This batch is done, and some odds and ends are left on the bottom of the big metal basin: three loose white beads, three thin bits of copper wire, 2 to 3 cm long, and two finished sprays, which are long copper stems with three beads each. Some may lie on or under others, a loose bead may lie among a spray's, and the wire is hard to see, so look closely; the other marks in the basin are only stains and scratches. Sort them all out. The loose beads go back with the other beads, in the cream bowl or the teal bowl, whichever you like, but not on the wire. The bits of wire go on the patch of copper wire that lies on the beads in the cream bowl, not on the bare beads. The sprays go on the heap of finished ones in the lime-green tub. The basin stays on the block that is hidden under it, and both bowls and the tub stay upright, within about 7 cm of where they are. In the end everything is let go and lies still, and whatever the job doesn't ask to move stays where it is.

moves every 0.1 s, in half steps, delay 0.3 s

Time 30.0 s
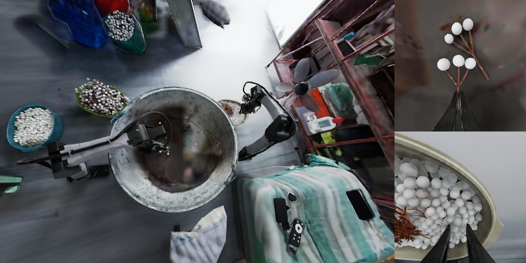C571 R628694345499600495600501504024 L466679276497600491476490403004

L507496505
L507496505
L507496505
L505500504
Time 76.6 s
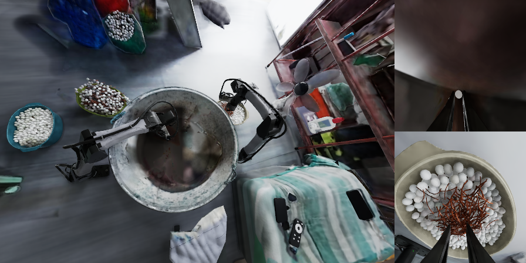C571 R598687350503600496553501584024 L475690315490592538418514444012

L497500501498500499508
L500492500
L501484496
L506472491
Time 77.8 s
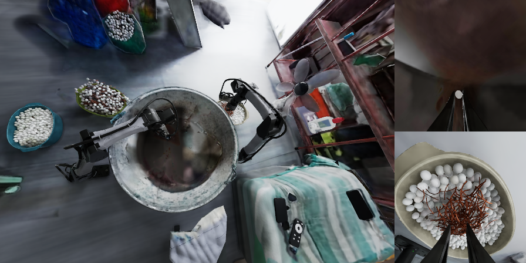C571 R598687350503600497553501585024 L473685314489593534421512441012

L526478482507506498500
L524484484507506498500
L520488487506506500500
L520490488506506500500
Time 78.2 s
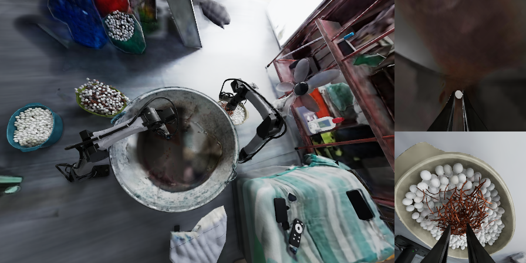C571 R598687350503600497553501585024 L474682314489593534421513440012

L519490490506506500500
L519492490506506500500
L519492490506506500500
L514494491504506500500
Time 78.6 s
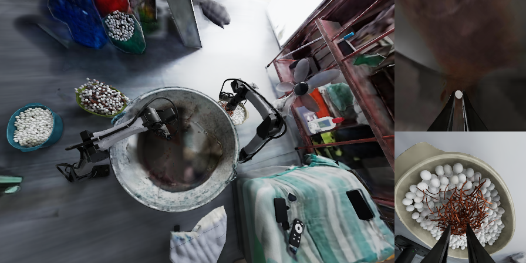C571 R598687350503600497553501585024 L475681313489593534421513440012

L508494497
L499496502
L499496504
L497496501
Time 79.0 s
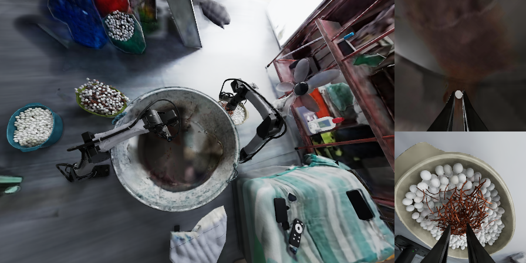C571 R598687350503600497553501585024 L477681311491593535420514442012

hold
hold
hold
hold
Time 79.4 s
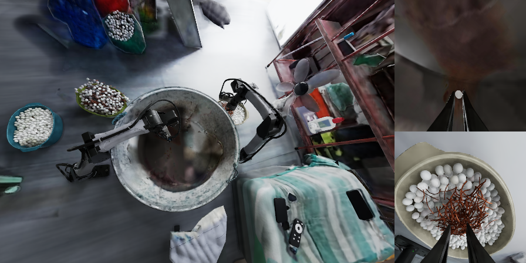C571 R598687350503600497553501585024 L477681312490593536420514442012

R500480500 L500478496502494494500
R500458500 L499458491503488488500
R492424499506498502500 L498426484505480476500
R484404498511496504500 L500394478509474467500
R470384488521490513500 L492362476509468456500
R459368479531486519500 L484350474508464452500
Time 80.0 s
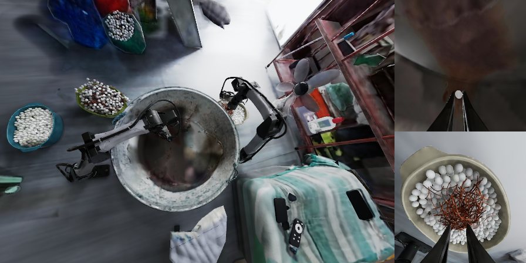C571 R598683350503600496553501585024 L477681311490593536421514441012

R445356465540480524500 L479352477505462450500
R440356457541478527500 L475360477503462449500
R442364451539478526500 L475364482502462447500
R443370447537480525500 L469362486502464445500
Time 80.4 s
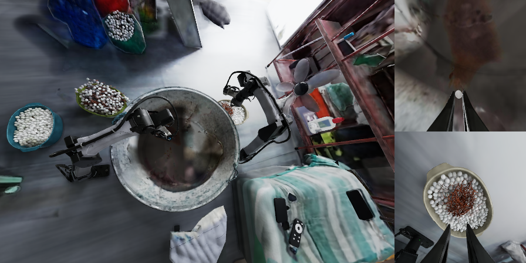C571 R596665349498600507551495586024 L475664308500592540433530432012

R439376442535480527500 L458360492501464444500
R435380436533480526500 L452358496501464444500
R435400431525480523500 L435364507499462444500
R435418429520482521500 L424370513498460445500
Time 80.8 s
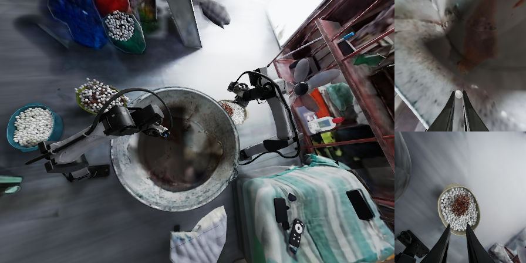C571 R587642343483594529543480588024 L471646305512589544453544424012

R438448433509484516500 L418390511498464452500
R441468436504486512500 L420406507497466458500
R458484453501492509500 L442436501495476468500
R459496452499492504500 L438454499493478474500
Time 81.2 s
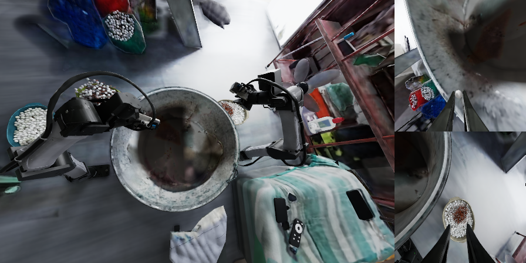C571 R577626333468585541534470589024 L462628307524584549479554418012

R455504446497490501500 L429466500491476475500
R448516436494488498500 L412470500488472476500
R450528437491488494500 L407470496489470474500
R453544439489490489500 L407482491487470478500
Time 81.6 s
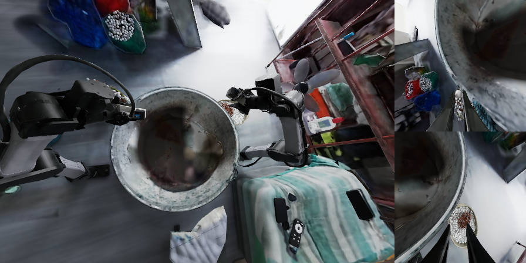C571 R569623325461584539527470592024 L452619309529580553498555417012

R456554444486490486500 L409494492487470480500
R457564446486492481500 L412504493485470483500
R457572451487492480500 L412512493485470483500
R456586453484492474500 L415520492484472485500
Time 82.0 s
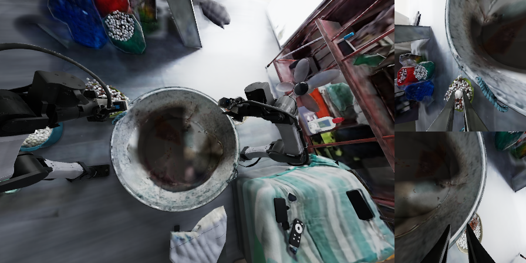C571 R560626315459585532516473595024 L437616310527580554516551416012

R459590456484494474500 L418522491484472487500
R459588456486494475500 L422524491485472488500
R461586457488494476500 L424528491485472488500
R460586454487492478500 L424532491485472488500
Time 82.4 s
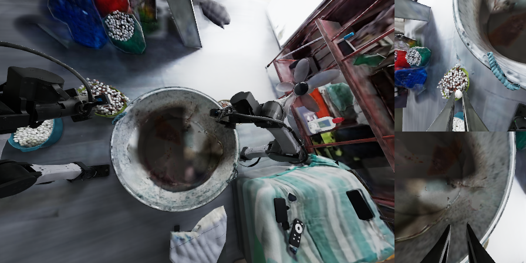C571 R553634306464590523506478597024 L422619310521583552531544416012

R463588453487492478500 L426532492485472488500
R463588451489492479500 L428532493485474488500
R464586449489492479500 L428534493485474488500
R465586447490492477500 L430536492487474490500
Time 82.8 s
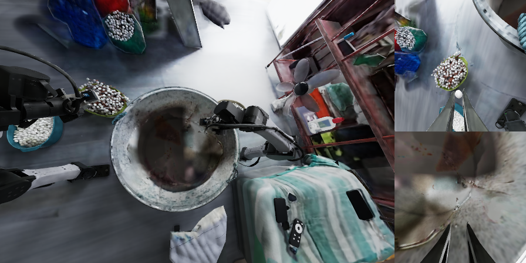C571 R547645299472595515497484599024 L408625310513587547545537419012

R465588447490492477500 L431534490487474490500
R465588447488490476500 L431532490488474491500
R465588447488490476500 L429534489488474491500
R465590447487490478500 L430534487488474491500
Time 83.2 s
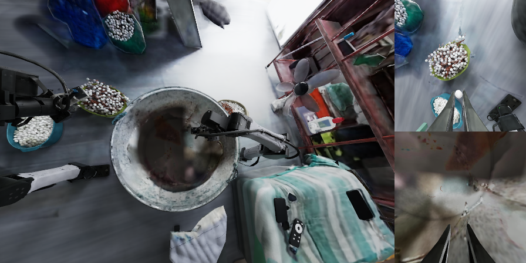C571 R541655292480598509489489599024 L395632311507591541559529425012

R464588445487490478500 L432532488488474491500
R469588447488490480500 L432532488490474492500
R470590450488490480500 L432534488488474491500
R479586460491494486500 L430536487488474491500
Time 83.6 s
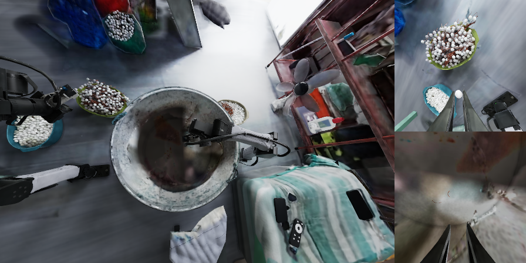C571 R535666285490599503482495598024 L382639310502594534572522434012

R489588468493496486500 L431536490488476491500
R501566475494498489500 L432542492487476490500
R508548480496500490500 L432546492487476490500
R507532481497500490500 L432546492487476490500
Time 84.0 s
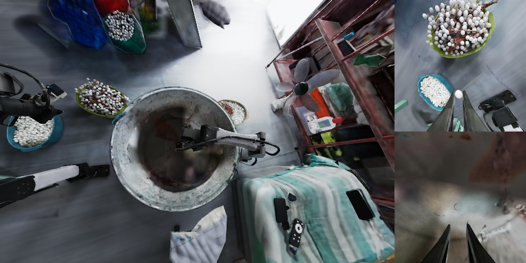C571 R529677280496600498476501597024 L368644308498596528582517446012

R507528481497500492500 L432546492487476490500
R507528481497500492500 L431546494487476490500
R509528482497500490500 L430546492488476491500
R506522485498500493500 L430546492489476489500
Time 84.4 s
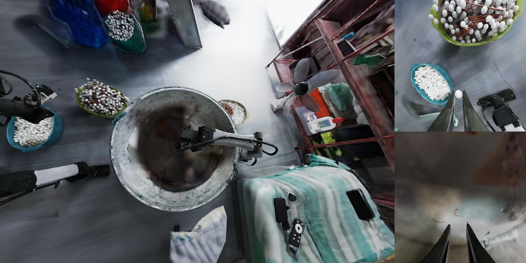C571 R529681280497600498476502597024 L356651307496598518590511458012

R505516493 L430546487488476491500
R503508497 L429548489488476491500
L427546488490476492500
L425544488490474492500
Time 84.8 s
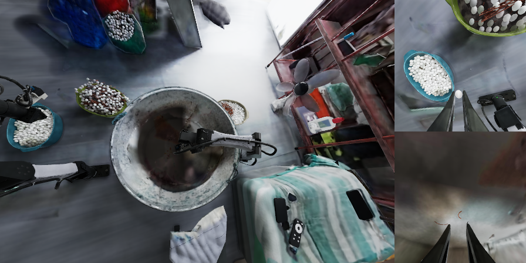C571 R529684278500600497476503597024 L343658305497599510596505471012

L423542487491474494500
L421538488494472498500
L418532491496470500500
L416530490497470501500
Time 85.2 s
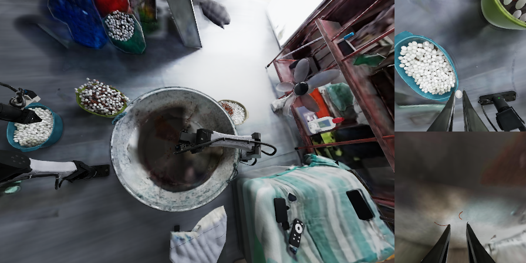C571 R530684277501600497476504597024 L332667303502600501599498484012

L416532490497468501500
L420538485497468501500
L425538488499470502500
L445524491499476502500
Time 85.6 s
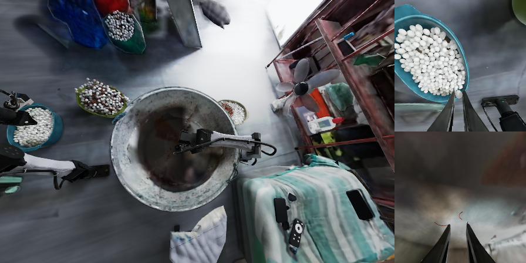C571 R530684277501600497476504597024 L320674301504600497600495498012

L455522493501480503500
L461520495502484505500
L464524494503484503500
L478520491500486500500
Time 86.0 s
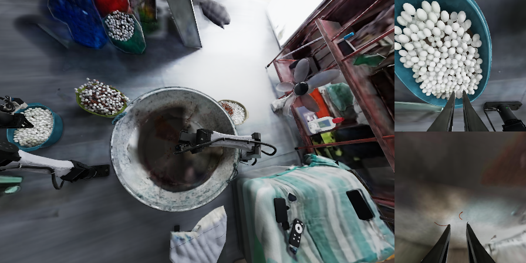C571 R530684277501600497476504597024 L311682299506600494599495510012

L485522490498488499500
L489524489498490499500
L490528487499490497500
L491530486497490497500
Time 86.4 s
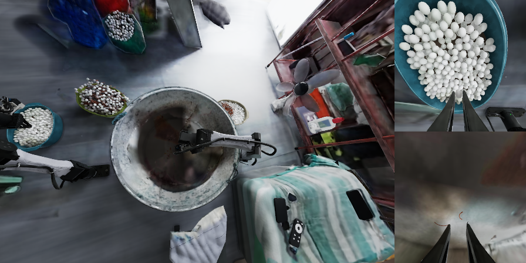C571 R530684277501600497476504597024 L307684299504600495599497514012

L493526486499490497500
L494524487499492497500
L495524485499492497500
L494522487499492497500
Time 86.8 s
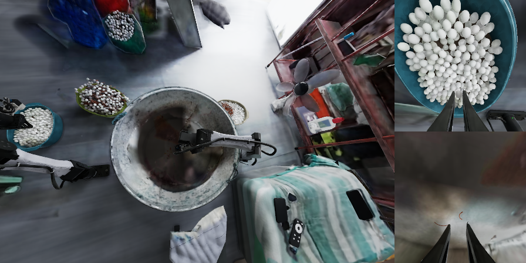C571 R530684277501600497476504597024 L306687299503600495599498516012

L496518488499492497514
L496516488499492497512
L496514488499492497505
L496512488499494497500
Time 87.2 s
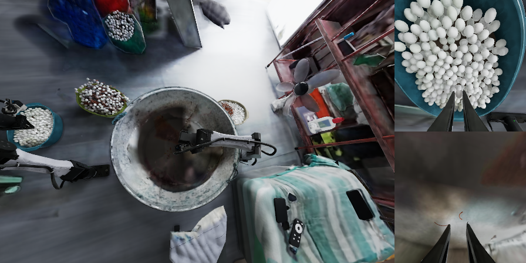C571 R530684277501600497476504597024 L305689299503600495599498516015

L496510490499494497500
L496512488499494497500
L497510490499494497500
L500506496
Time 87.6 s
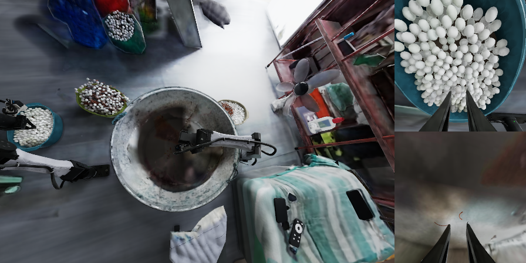C571 R530684277501600497476504597024 L305689299503600495599498517023

hold
hold
hold
hold
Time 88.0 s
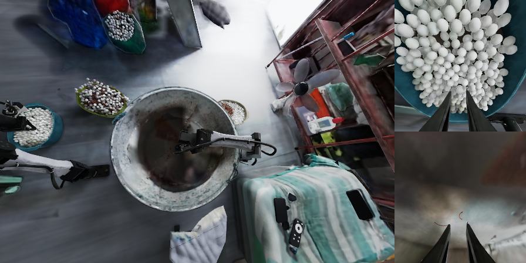C571 R530684277501600497476504597024 L305690298504600495598497519023

R499512502500504500500 L500488500
R499522504500506500500 L498476499
R501526503 L497452501
R501524503 L491428505
R501522503 L487420512506500507500
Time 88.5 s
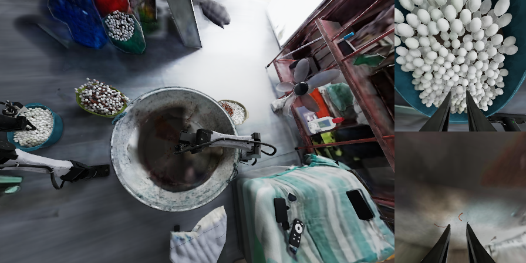C571 R529686277500600497476503597024 L305690297505600494598497520023

R502524501 L487424512506500507500
R504520501 L488446508504500506500
R504518501 L488466508504500506500
R501510503499502497495 L491482505
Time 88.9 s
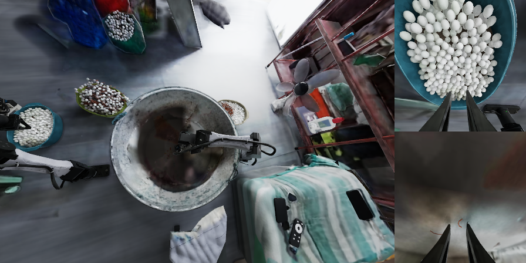C571 R529689277500600497477503597024 L306682297506600493598495520023

R501510503499502497495 L494484504
R501510503500502496495 L494484504
R503510503501502496495 L494484504
R502510505501502496495 L494488504
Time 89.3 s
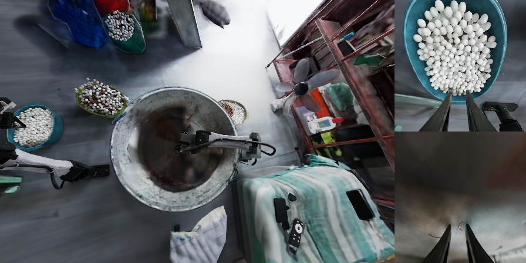C571 R529690277500600496477504597021 L305679297505600494598496520023

R502510505501502496495 L497492503
R502510505501502496495 L499496502
R502510505501502496495
R501510503499502497495
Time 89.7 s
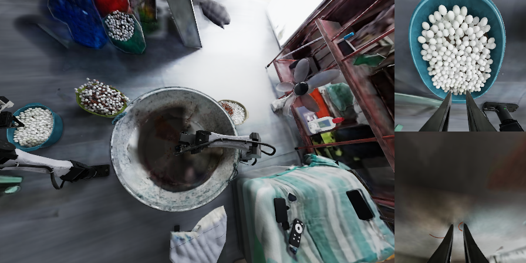C571 R529690277500600496477504597014 L304677298504600495598497520023

R503508499497502497495
R503508499497502497495
R503508499497502497495
R503508499497502497495
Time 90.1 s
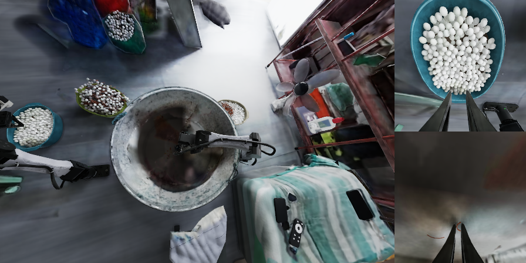C571 R529690278500600497477502597007 L304677298504600495598497520023

R503496499497502497509
R503482499
R498466499
R498452499
R487444501499500508500
R482440502499500513500
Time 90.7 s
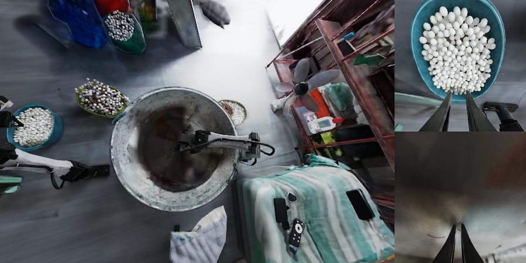C571 R530690278503600497478504598007 L304677298504600495598497520023

R485444500500500511500
R487450501500500511500
R487452501500500511500
R489456500499500508500
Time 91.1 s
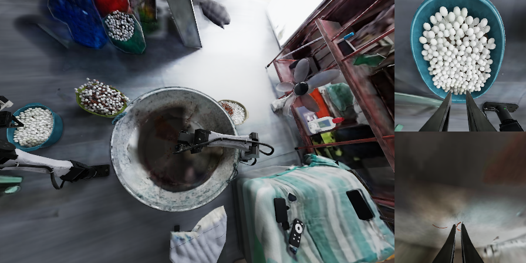C571 R530686277505600497478504598007 L304677298504600495598497520023

R489454500499500508500
R487456501500500511500
R489460500500500511500
R489466500500500511500
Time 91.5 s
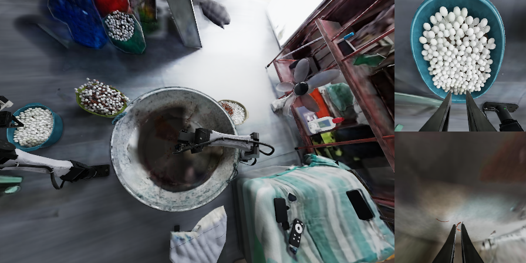C571 R530682278505600497478504598007 L304677298504600495598497520023

R491468501500500511500
R491470501500500511500
R491470501500500511500
R491470501499500508500
